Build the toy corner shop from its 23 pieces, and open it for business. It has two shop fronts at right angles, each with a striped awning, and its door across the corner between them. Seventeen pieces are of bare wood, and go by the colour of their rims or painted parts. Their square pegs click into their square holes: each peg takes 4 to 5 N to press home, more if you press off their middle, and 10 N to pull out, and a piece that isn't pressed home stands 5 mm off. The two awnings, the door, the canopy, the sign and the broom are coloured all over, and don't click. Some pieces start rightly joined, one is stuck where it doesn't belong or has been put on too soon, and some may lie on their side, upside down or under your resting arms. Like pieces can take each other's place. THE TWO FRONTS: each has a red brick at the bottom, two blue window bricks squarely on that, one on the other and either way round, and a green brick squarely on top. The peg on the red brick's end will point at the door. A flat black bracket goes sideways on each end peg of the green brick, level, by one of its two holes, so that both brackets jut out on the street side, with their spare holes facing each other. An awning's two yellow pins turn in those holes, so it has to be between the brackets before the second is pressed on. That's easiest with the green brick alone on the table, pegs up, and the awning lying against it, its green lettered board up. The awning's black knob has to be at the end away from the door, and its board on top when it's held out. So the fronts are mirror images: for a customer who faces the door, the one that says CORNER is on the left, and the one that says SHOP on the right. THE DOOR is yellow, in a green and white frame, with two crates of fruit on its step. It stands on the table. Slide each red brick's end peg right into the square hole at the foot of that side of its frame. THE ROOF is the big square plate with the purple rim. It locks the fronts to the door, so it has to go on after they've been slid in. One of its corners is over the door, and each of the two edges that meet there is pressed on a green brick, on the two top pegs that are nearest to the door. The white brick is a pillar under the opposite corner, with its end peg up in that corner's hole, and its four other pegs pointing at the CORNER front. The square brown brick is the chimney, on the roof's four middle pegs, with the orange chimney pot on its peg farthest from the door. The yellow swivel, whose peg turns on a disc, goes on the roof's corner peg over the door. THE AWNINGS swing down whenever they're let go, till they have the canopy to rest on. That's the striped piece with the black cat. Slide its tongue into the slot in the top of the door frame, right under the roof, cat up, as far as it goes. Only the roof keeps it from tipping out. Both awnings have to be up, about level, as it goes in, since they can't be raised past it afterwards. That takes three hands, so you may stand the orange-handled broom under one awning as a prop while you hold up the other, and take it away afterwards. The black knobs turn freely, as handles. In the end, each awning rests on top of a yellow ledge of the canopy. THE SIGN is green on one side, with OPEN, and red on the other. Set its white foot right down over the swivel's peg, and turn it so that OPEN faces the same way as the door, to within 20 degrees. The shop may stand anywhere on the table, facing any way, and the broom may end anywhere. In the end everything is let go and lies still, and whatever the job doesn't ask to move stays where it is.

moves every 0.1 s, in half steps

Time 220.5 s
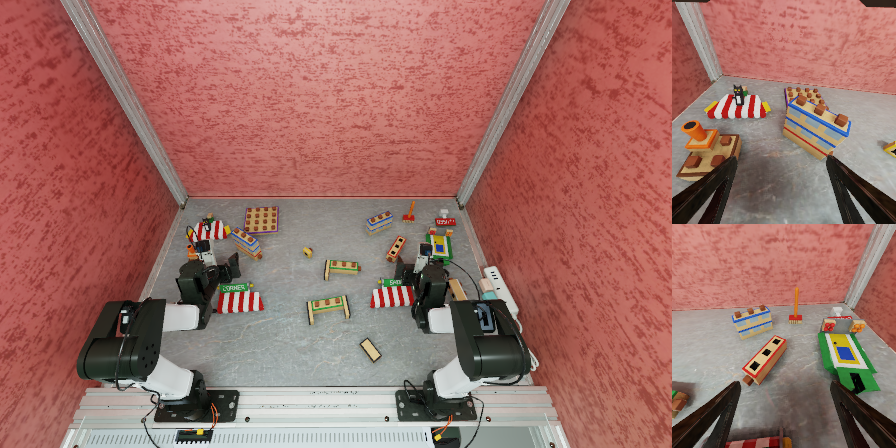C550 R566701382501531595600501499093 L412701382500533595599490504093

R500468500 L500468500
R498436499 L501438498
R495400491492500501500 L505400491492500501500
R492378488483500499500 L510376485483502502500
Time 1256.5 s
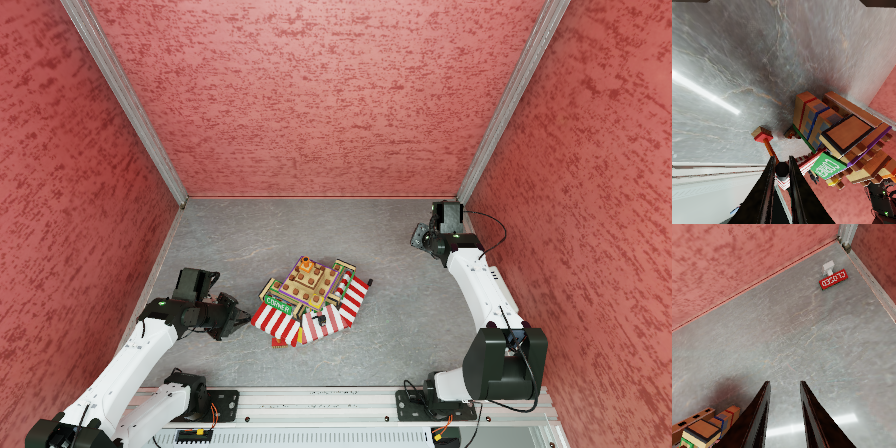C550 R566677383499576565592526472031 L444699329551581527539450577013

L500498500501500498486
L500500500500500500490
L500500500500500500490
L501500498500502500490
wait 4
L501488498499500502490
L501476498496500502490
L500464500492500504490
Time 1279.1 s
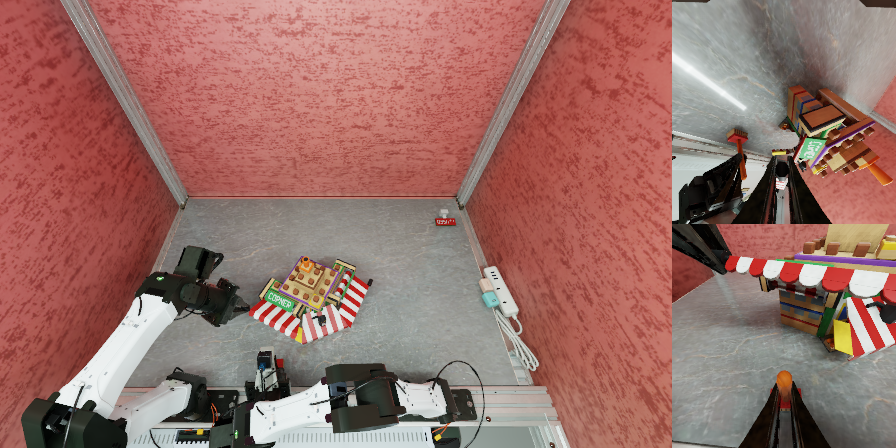C550 R462707307493540592600501507011 L445688332547586520540459582011

R500500500500500500519
R500502500500500500515
hold
hold
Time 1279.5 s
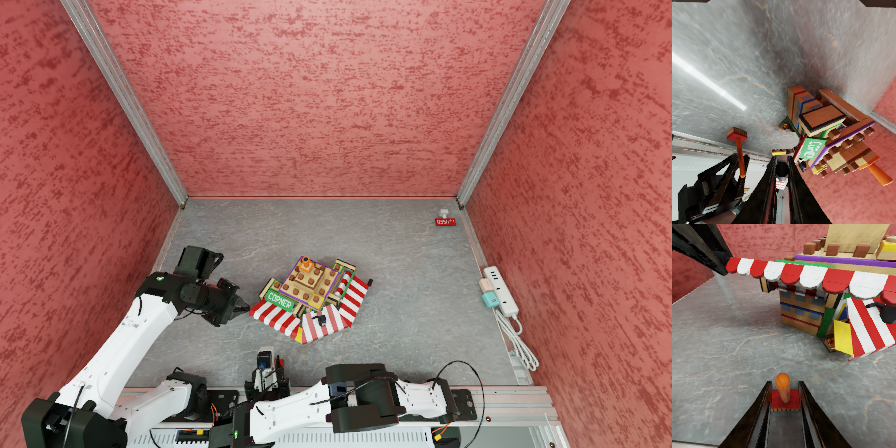C550 R462707307493540591600501507027 L445688332547586520540459582011

hold
R502502470
R505502441
R506502440
R509476448498500506500
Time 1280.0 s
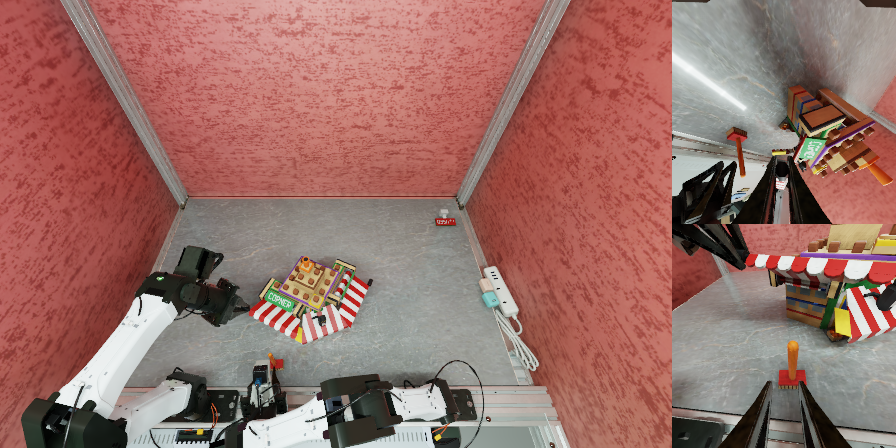C550 R460706298490539592599503510027 L445688332547586520540459582011

R513450466493504515500
R508446484492506516500
R507426495489506522500
R507404501487504528500
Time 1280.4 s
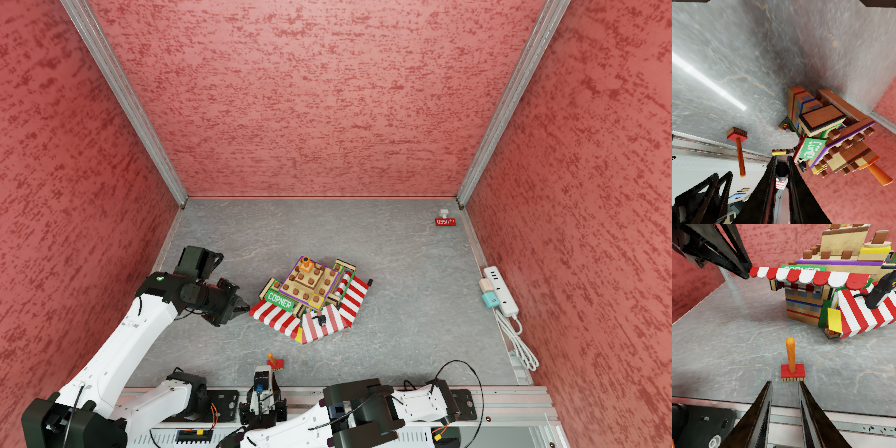C550 R461702295489539591599509509027 L445688332547586520540459582011

R506384502485504534500
R505400504487502528500
R511408512490504525500
R515414520489504522500
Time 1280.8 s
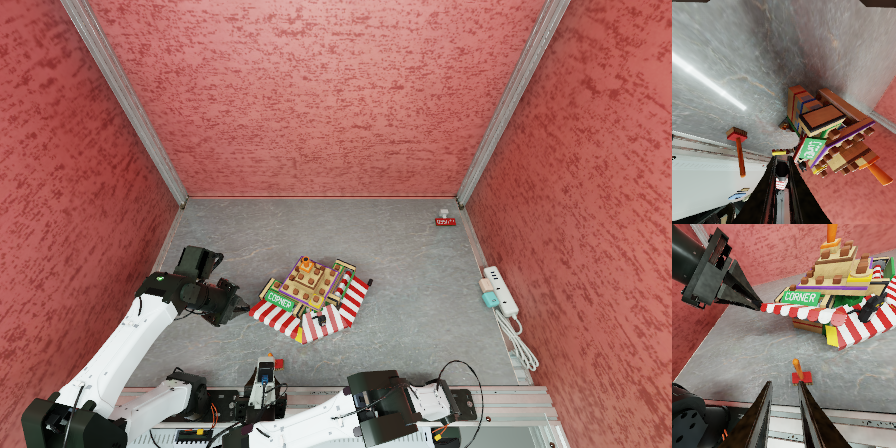C550 R461688295483541590597523508027 L445688332547586520540459582011

R518406525490506525500
R516414524489506522500
R522414534491506521500
R528416539490506518500
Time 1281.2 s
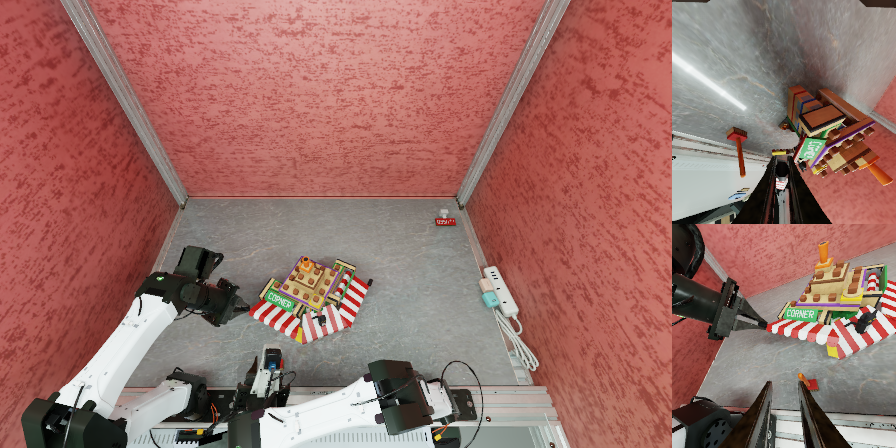C550 R462677299481541589594533504027 L445688332547586520540459582011

R534412547492508516500
R530426538491506514500
R534430544494506511500 L500506497501500498490
R536434548494506508500 L498514493503500497490
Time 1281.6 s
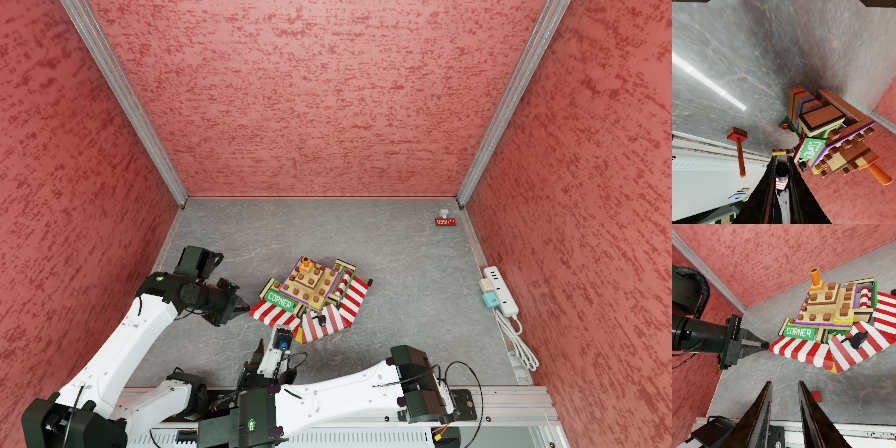C550 R466667305482542589592539500027 L445688332547586520540458581011

R544428557494508508500 L498520490505500497490
R538438548494508508500 L499520492
R542442550493508505500 L501522493504502495490
R546446554495508503500 L502526491504502495490
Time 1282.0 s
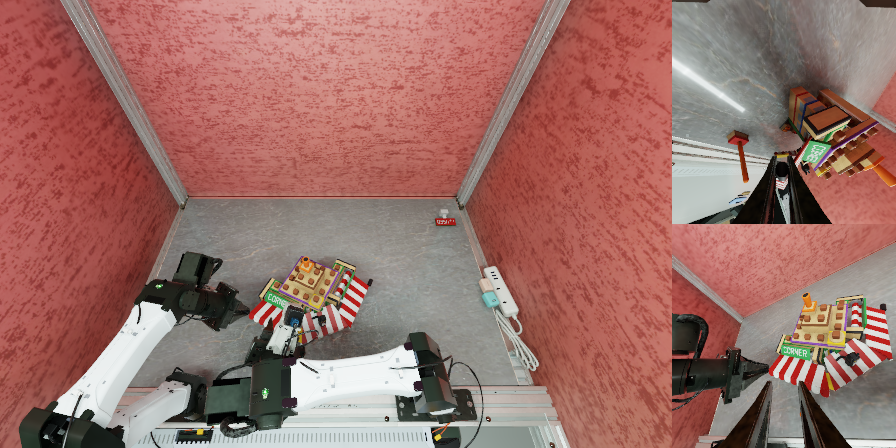C550 R471660313487542590591541494027 L444690330547585523540456580011

R554446563493510502500 L501530490505502494490
R547450552495508503500 L502522494505502494490
R550456552493508499500 L505522497506504492490
R552462553493508496500 L505526497506504492490
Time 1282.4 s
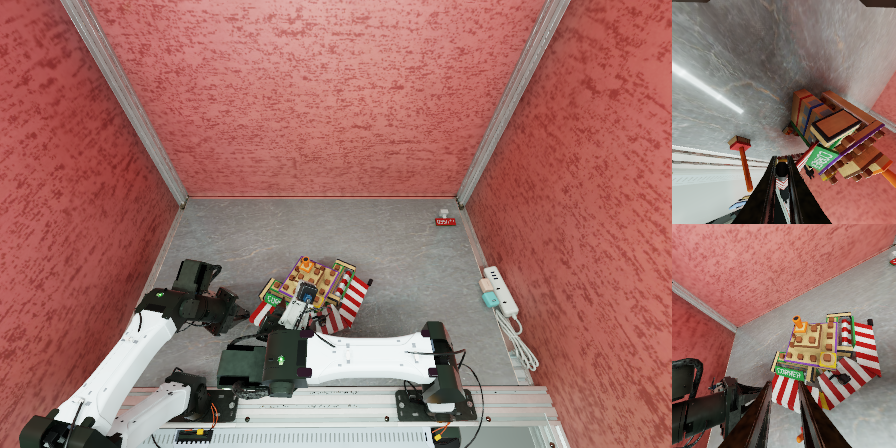C550 R477655323493543590591540487027 L444694329548584525539454579011

R558462561491510495500 L505530497506504492490
R550462552493508499500 L507522498506504492490
R554462548492508501500 L507522498506504492490
R557464550490508499500 L508524499506504492490
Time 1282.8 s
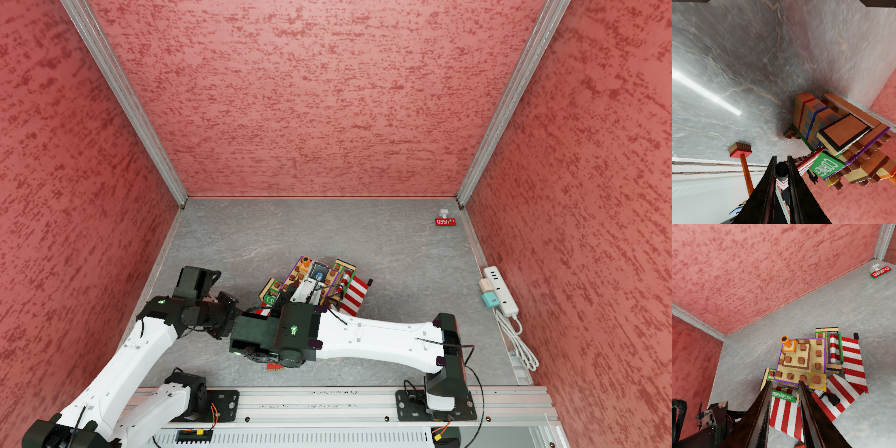C550 R485652332502545589591536480027 L444698329549583528539451578011

R565466557488510498500 L507528501506504492490
R554468548492508501500 L507522501505504494490
R557472545490508499500 L509522502506504492490
R559474544488508498500 L510524503506504492490
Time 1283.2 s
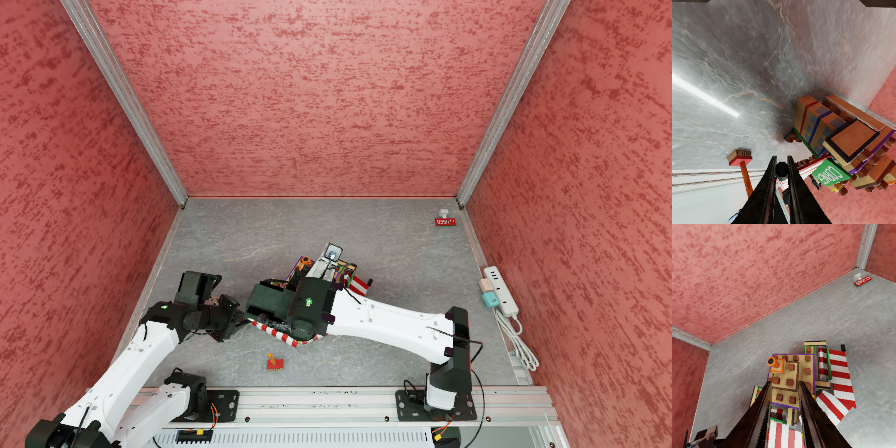C550 R493650341510548587590532472027 L444701330550581530538448577011

R567474551487510497500 L511528506508504491490
R559474541489508501500 L510522503506504492490
R560474534489504501500 L510518503506504492490
R564476535487504503500 L509518505505504494490
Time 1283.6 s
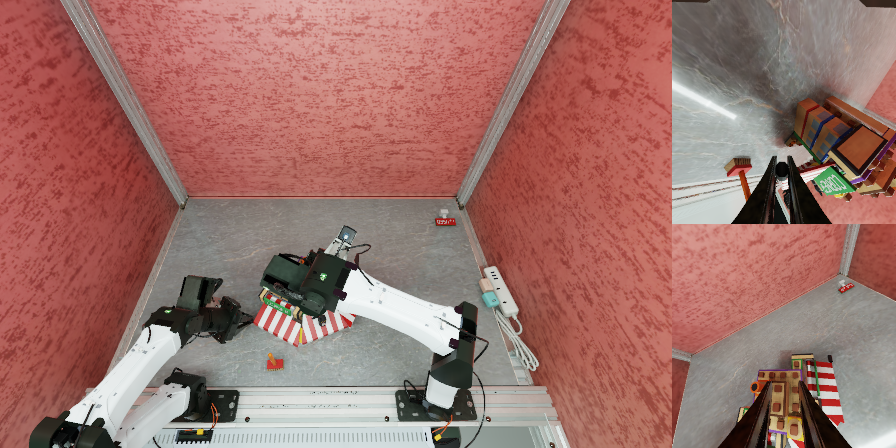C550 R502649349519552583589526463027 L444704330551580532537445575011

R574478543486506501500 L511518506506504492490
R560480534489506504500 L510516503505504494490
R557484532488504505500 L509512502502504494490
R558484530486502507500 L508508499501504496490
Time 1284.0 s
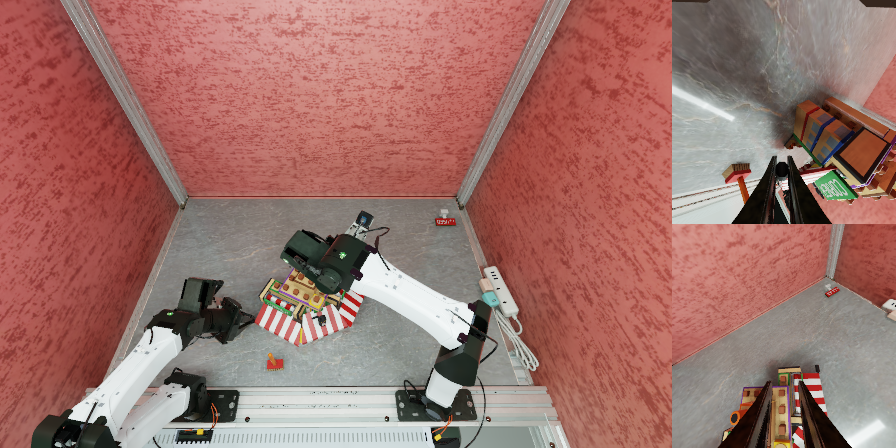C550 R513649356526557578587520455027 L445706331552578534537444574011

R571482536486504507500 L507506501
R559478529491502508500 L508506499
R556478523491498511500 L506506499
R556480523490496512500 L506506499
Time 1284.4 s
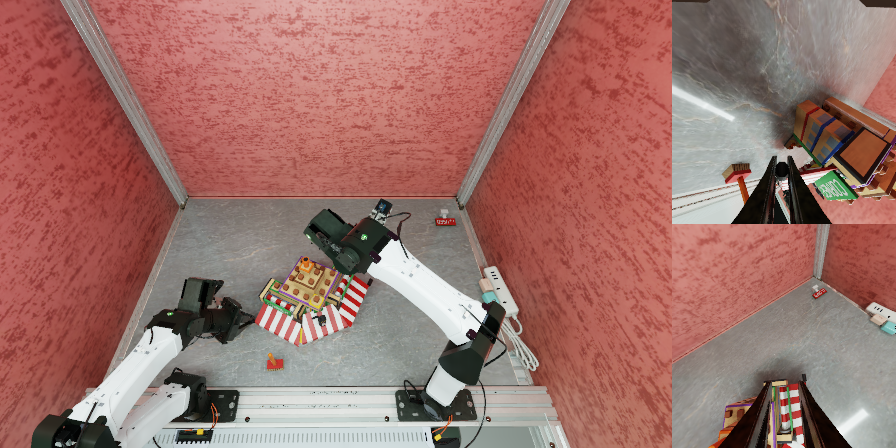C550 R524648362532563571585515449027 L445706331552578534537444574011

R568482531488498514500 L506506499
R555482525493498512500 L506506499
R551484519494494513500 L506506499
R551484519496492515500 L506506499
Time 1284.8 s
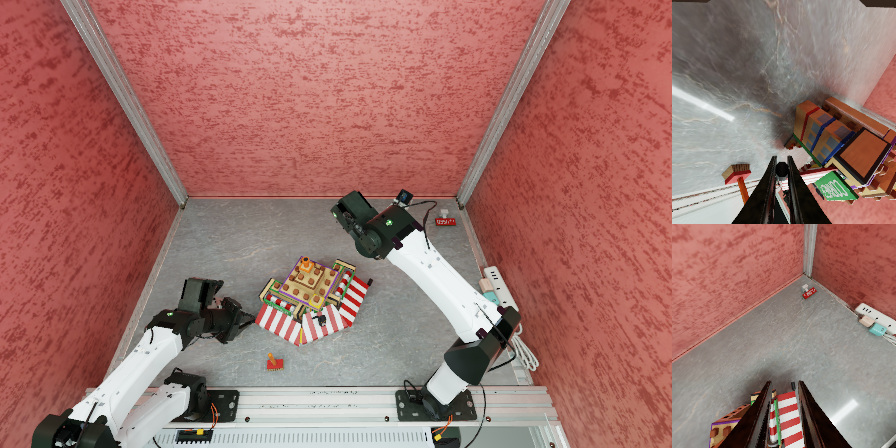C550 R536648366533568565582513445027 L445706331552578534537443574011

R566482524496492517500 L507506498
R554482519498492514500 L507504498
R548484517500486516500 L507504498
R548488517500482516500 L507504498
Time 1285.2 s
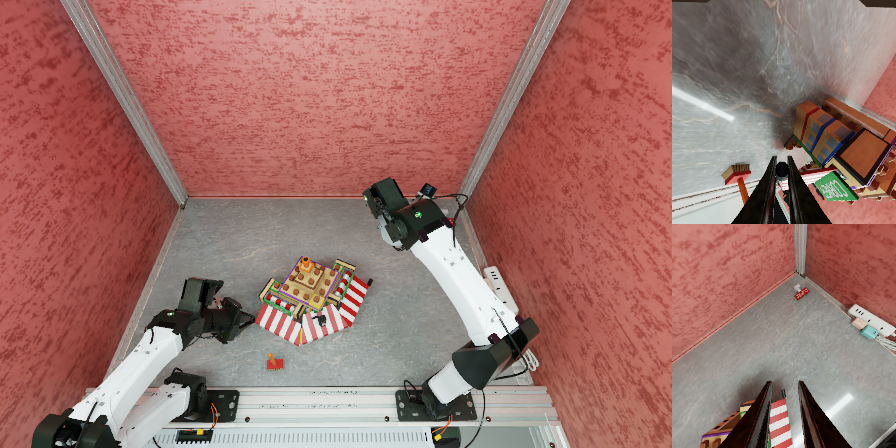C550 R548647369532573561581513442027 L445706331552578534537443574011

R563488518500482516500 L506504499
R547480518506484515500 L506504499
R540484515508478512500 L506504499
R544494513508474512500 L507504498
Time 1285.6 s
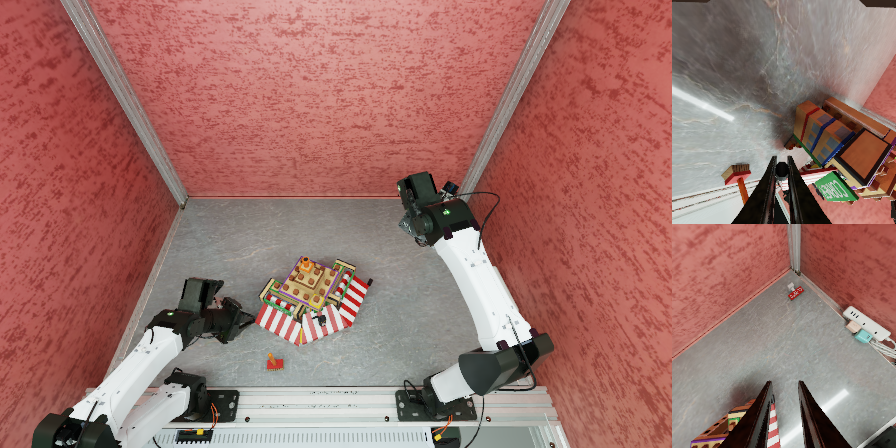C550 R560649370528577558581513443027 L445706331552578534537443574011

R561500511509472510500 L506504499
R544488513512476510500 L504504498
R525500513512470507500 L504504498
R515518513509466508500 L507504498
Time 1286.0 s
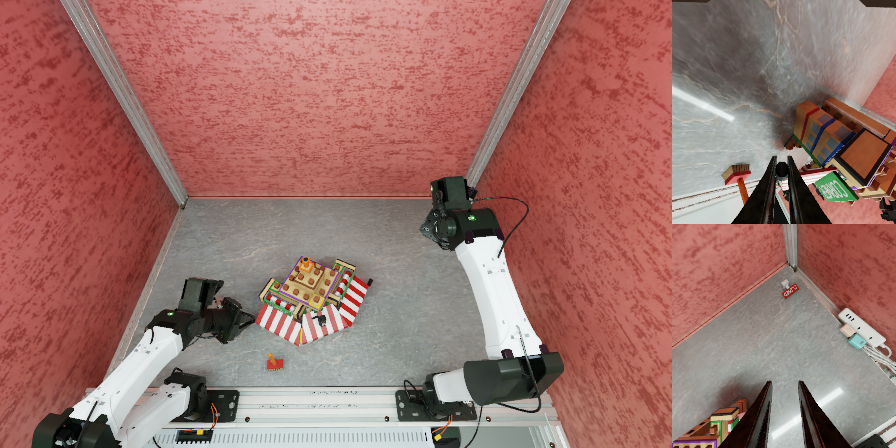C550 R571653369523580556584513447027 L445706331552578534537443574011

R529540506506466508500 L507504498
R521522509511474506500 L507504498
R497522510512474510500 L504504498
R478528511511476512500 L504504498
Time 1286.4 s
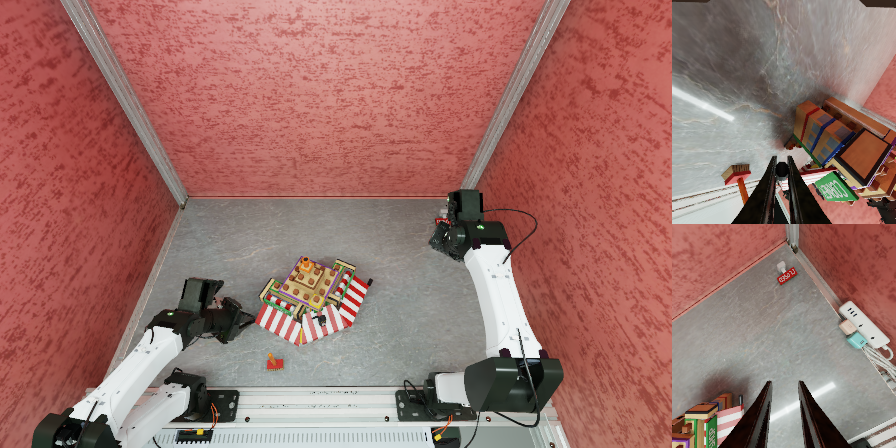C550 R576664366516584551587512453027 L445706331552578534537443574011

R478544505508480515500 L504504498
R485530508510484513500 L507504498
R477518512511488515500 L507504498
R469504516516490516500 L507504498
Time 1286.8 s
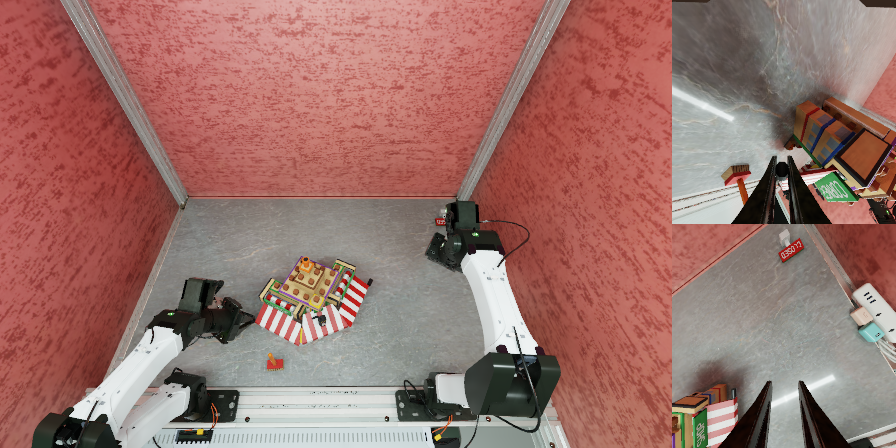C550 R575673364509588546588514455027 L445706332552578534537443573011

R463504513516492516500 L505502497
R464504512514494517500 L505502497
R466498513516496516500 L505502497
R472490515517498514500 L505502497
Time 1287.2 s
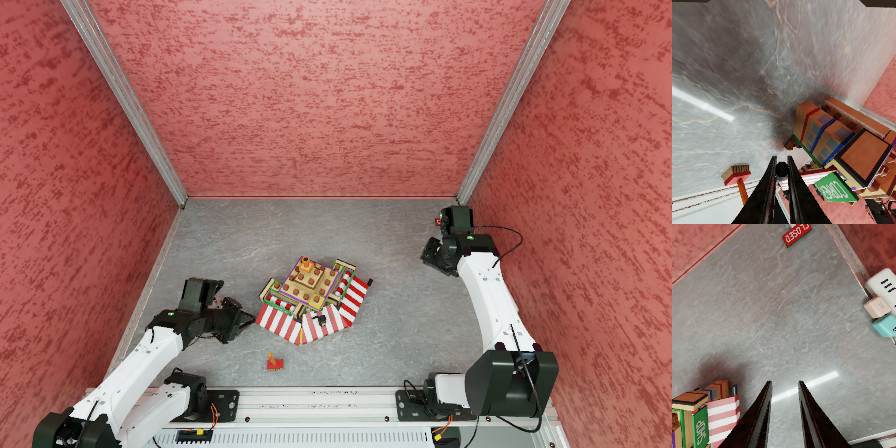C550 R571678363505590544588517456027 L445706332552578534537443573011

R474488515518498513500 L505502497
R476488516518498513500 L505502497
R477490515518498513500 L505502497
R477492515518496513500 L505502497
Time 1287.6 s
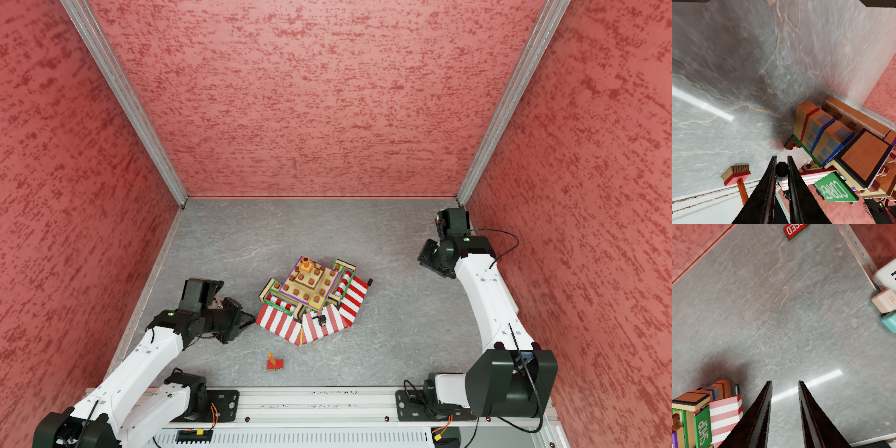C550 R570680363503590544587519455027 L445706331553578534537443573011

R477492515517496511500 L504500498
R480484517518496510500
R482480519519496508500
R485478518519496508500
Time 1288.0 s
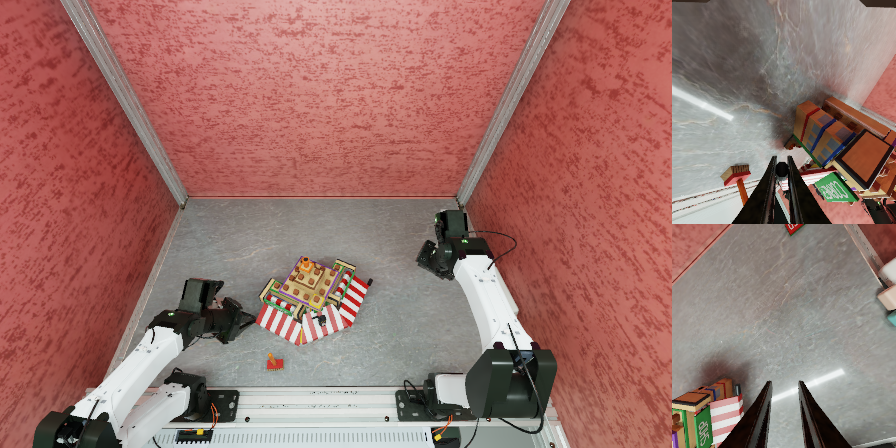C550 R569681363502590544587520454027 L445707331553578534537443574011

R486480517518496507500
R487478515518496507500
R486478514518496507500
R487478515518496507500
R487478515518496507500
R487478515518496507500
R487478515518496507500
R487478515518496507500
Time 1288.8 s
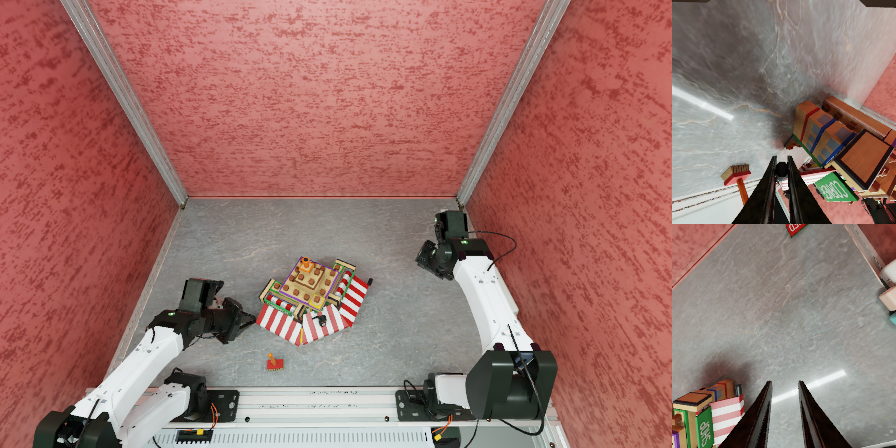C550 R568681363502589546587521455027 L445707331554577534537443573011

R488480514516496506500
R493486512512496505500
R495494509506498502500
R498498506
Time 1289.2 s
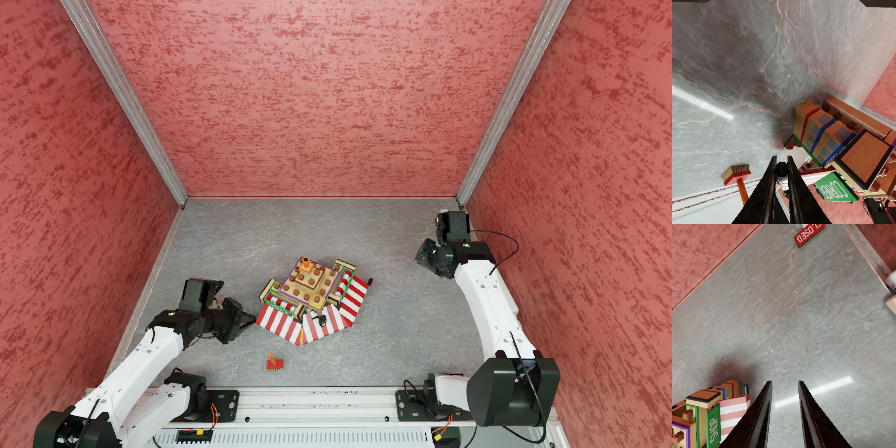C550 R567678365500586550587525457027 L445707331554577533537443573011

R499500504
hold
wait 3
L500500500500500500522
L500500500500500500522
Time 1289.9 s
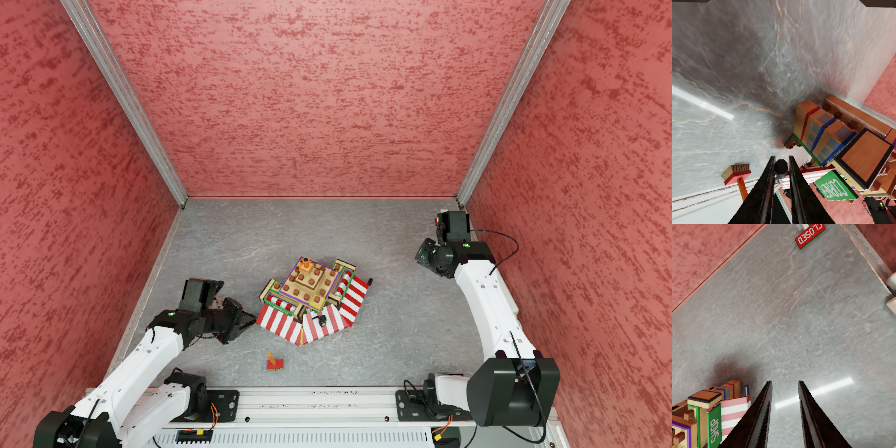C550 R567678365499586551587526457027 L446706331555577533537442573023

L500500500500498500518
L492504504500494503500
L488504505499492504500
L488506505499492504500
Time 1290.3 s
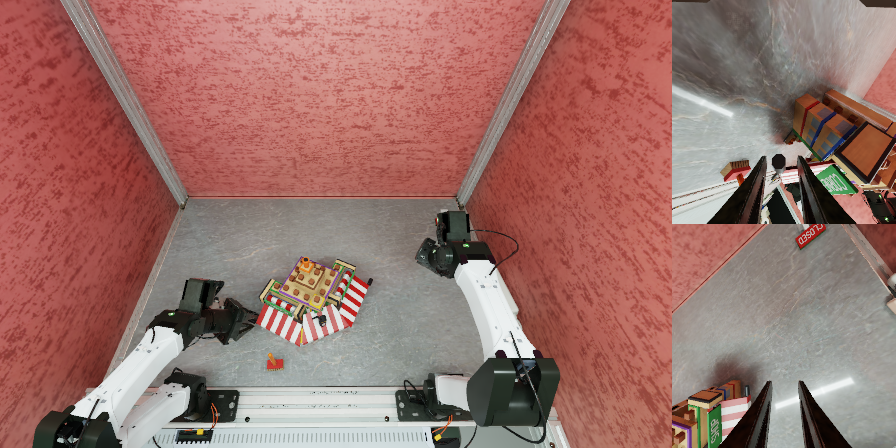C550 R567678365499586551587526457027 L447706331557576532538442572032

L488506505499492504500
R507506529504496498509 L474484497499492504500
R514512558508492499509 L459460487499492504500
R514514558510492498505 L459458487501492506500
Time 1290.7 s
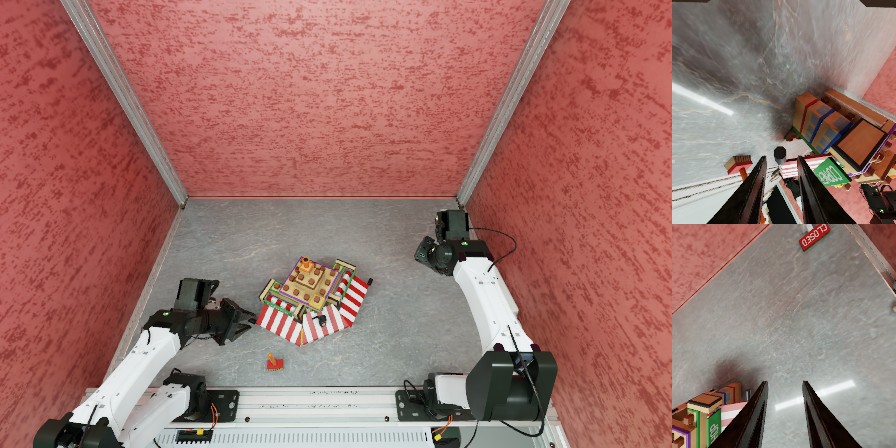C550 R568680369498586552587527459036 L444702330558575532537441572032

R522512570514490496516 L459454497504496511500
R524504580519486495516 L459460500503500518500
R530510592521484494509 L452456507505502522500
R522506573516488493500 L461470506503500518500
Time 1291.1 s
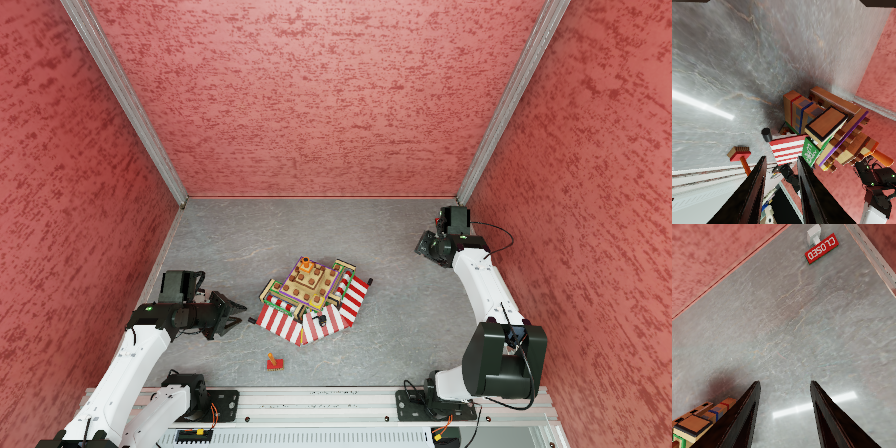C550 R571685378497583555589528464052 L440693331556575535541438567032

R525500576519486493513 L466482516505502522500
R530492582525484492513 L470488524507504526500
R543500595526484491507 L468480541513506531500
R533496577522488492500 L468484538513500529500
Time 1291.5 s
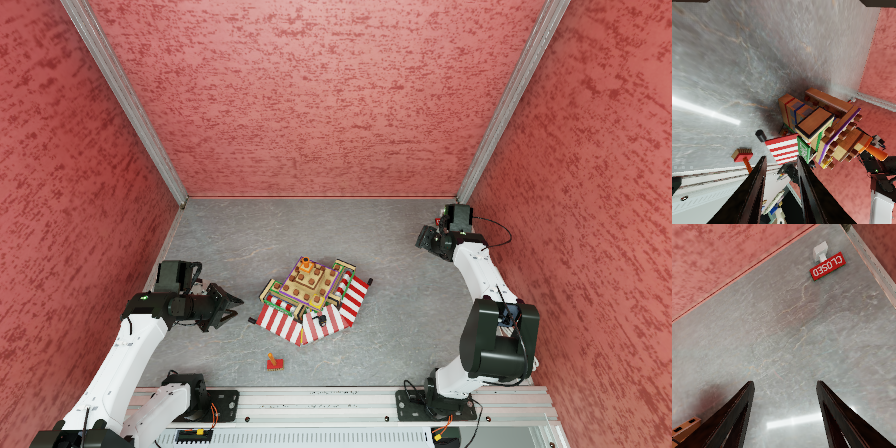C550 R576689388496580560591528470064 L439689334553577535549438562032

R533494577525486489512 L468486541514500530500
R537490580529484487512 L469486547514502533500
R548498592530484486507 L470478558517504535500
R541496573523486488500 L470482548516500531500
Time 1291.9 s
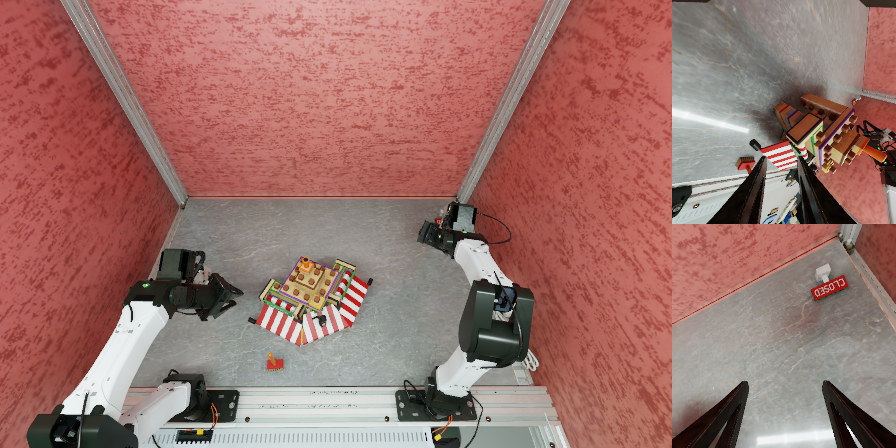C550 R581693397495575566594526477076 L438686339548580536559440554032

R541496573524486486512 L471482551517498530500
R545494577528484485512 L471480557520498532500
R558502587533484483507 L472474571523500535500
R546502567524488486500 L474478559520498529500
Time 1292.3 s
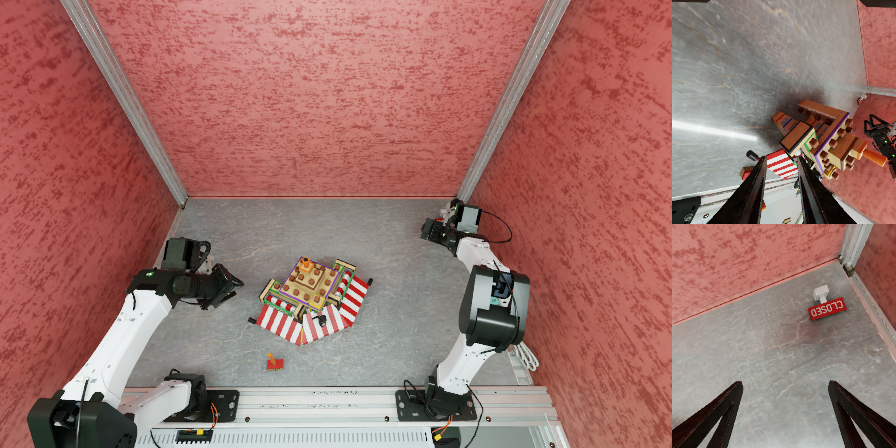C550 R588697405495570572596523483089 L438684345543582538568443546032

R547502562524486484500 L473478564521498531500
R552498566528484482500 L473476566523498532500
R562506575532482477500 L477470577526500535500
R554506558525488482500 L476474563523496529500
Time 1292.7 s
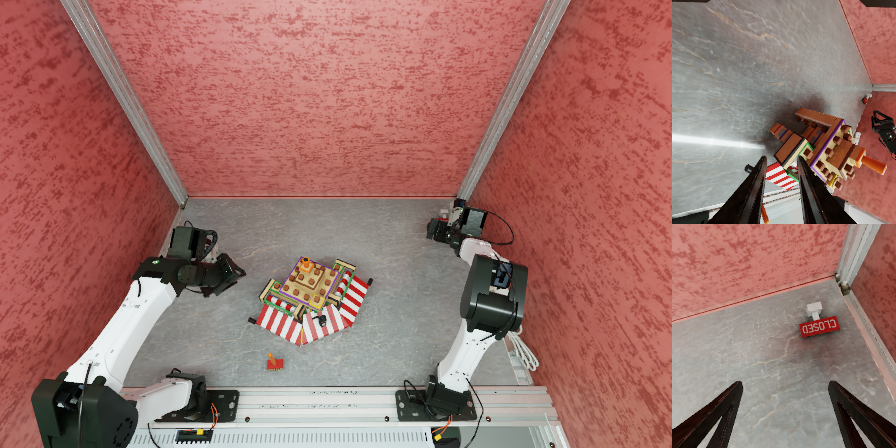C550 R595702412496564577598518490089 L438681352537583542576447538032

R552510553525488479500 L478472567524496530500
R554506558529486477500 L480470571526496532500
R564514564532484474500 L483466582529498534500
R567526563528486476500 L484462594532500537500
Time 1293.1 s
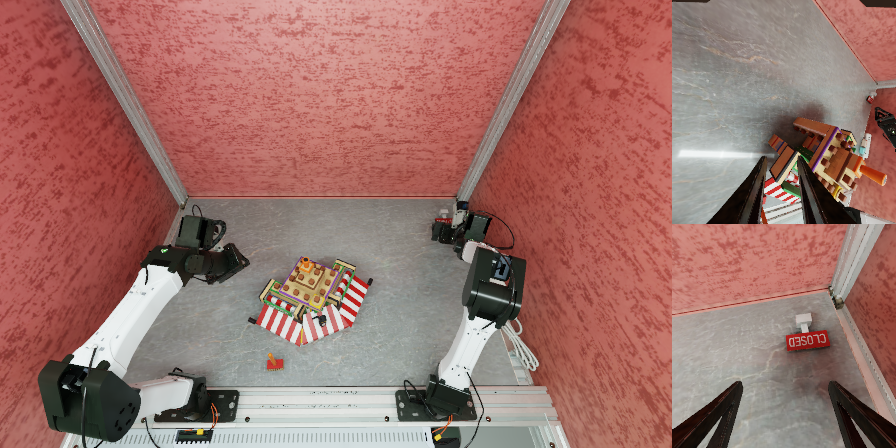C550 R603708418497557582599511496089 L439678360532583546583452528032

R561524561525488476500 L486462595532500537500
R544510557524488478500 L487464588532498534500
R525498552521490484500 L486472579531496531500
R514492546516492490500 L485478568528492529500
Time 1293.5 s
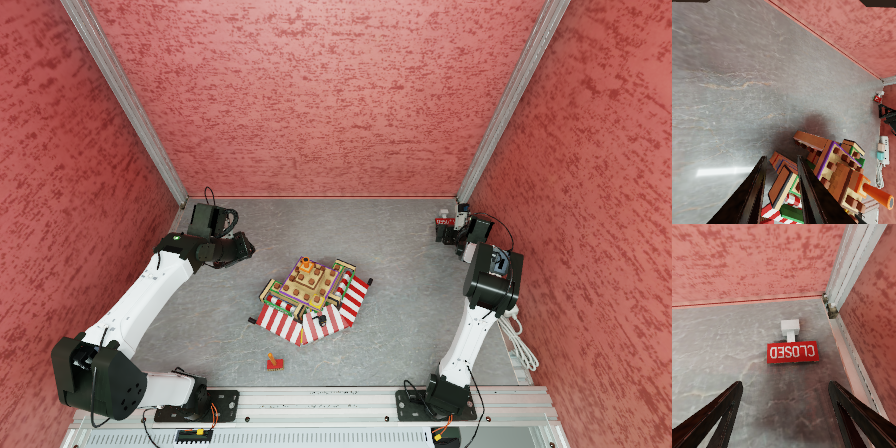C550 R608713425497552586600504500089 L442676369526581552590460517032

R512492541512494492500 L485480565526492525500
R510496535508496494500 L483478561523490522500
R508498525507498495500 L479478550520488517500
R507502516505498497500 L478484542518486513500
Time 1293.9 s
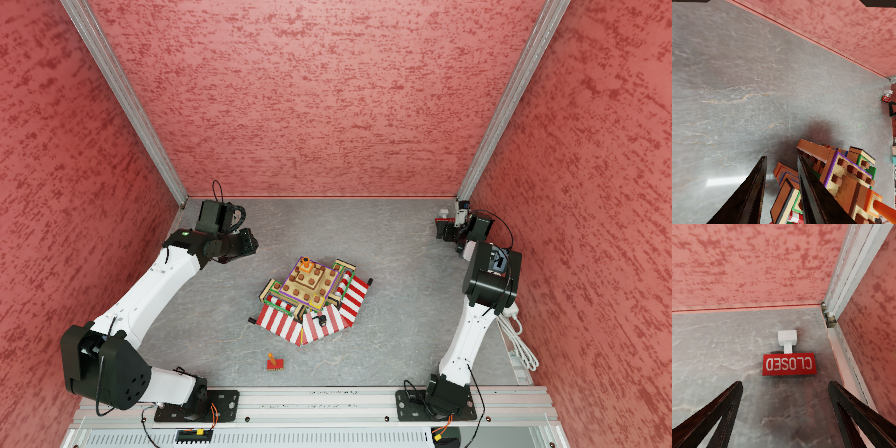C550 R609713428498549587600503501089 L443676374523580556593465512032

R507502514 L477492533517486511500
R507502514 L479498532515484510500
R505502512 L480508527512484510500
R505502512 L477516525511484509500
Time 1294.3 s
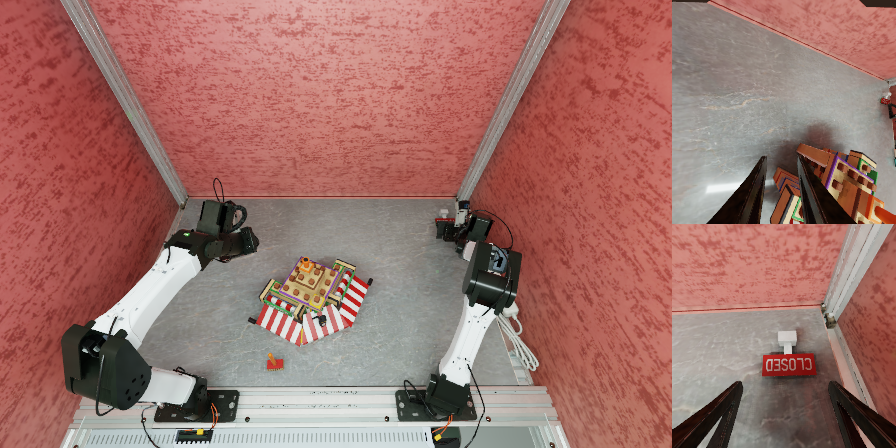C550 R609713428498549587600502501089 L443676375522578558593466511032

R505502512 L476514522509484508500
R505502512 L476506522509484508500
R505502512 L475498524509484508500
R505502509 L476498522509484508500
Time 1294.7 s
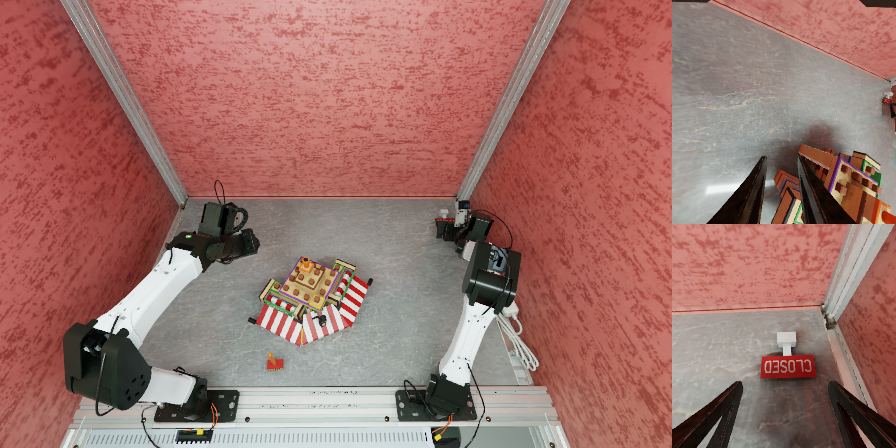C550 R610713429498548588600502501089 L443677375522578558593466511032

R503498505 L475498521509484508500
R503496503 L475498521509484508500
R500494503 L475500521508484509500
R502496501 L476500519506484508500
